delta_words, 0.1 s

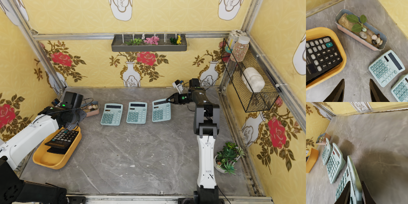R 79 786 713, -83 47 28, 55 68 49, 18. L -398 673 501, -28 78 56, 65 -27 71, 41. Camera 859, -2 75 67, 100 3 0

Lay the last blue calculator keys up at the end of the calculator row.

R left 4 down 36 near 7 tipnear 4 ccw 2 tipleft 3 open 6 L right 0 tipaway 0 close 1
